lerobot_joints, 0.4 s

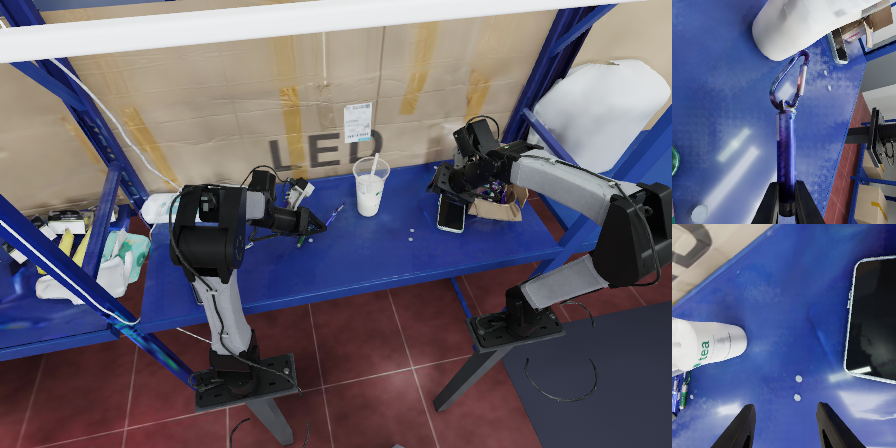R joints 14 74 57 -39 -4 42, 319 -210 145, 50 21 -84, -33 -85 -41, 44. L joints -14 106 58 -18 55 4, 325 91 66, 2 -84 -54, -52 -47 71, 12. Camera -248 159 815, 61 -12 -79, -19 -98 -1
{"right_j1.pos": 14.3, "right_j2.pos": 74.3, "right_j3.pos": 56.8, "right_j4.pos": -39.1, "right_j5.pos": -3.8, "right_j6.pos": 41.9, "right_grip.pos": 48, "left_j1.pos": -14.2, "left_j2.pos": 105.9, "left_j3.pos": 58.0, "left_j4.pos": -17.9, "left_j5.pos": 54.6, "left_j6.pos": 4.1, "left_grip.pos": 13}

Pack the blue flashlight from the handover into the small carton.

{"right_j1.pos": 23.4, "right_j2.pos": 64.2, "right_j3.pos": 37.8, "right_j4.pos": -7.8, "right_j5.pos": -10.8, "right_j6.pos": 59.5, "right_grip.pos": 61, "left_j1.pos": -17.8, "left_j2.pos": 98.4, "left_j3.pos": 38.5, "left_j4.pos": 27.8, "left_j5.pos": 62.8, "left_j6.pos": -39.4, "left_grip.pos": 0}
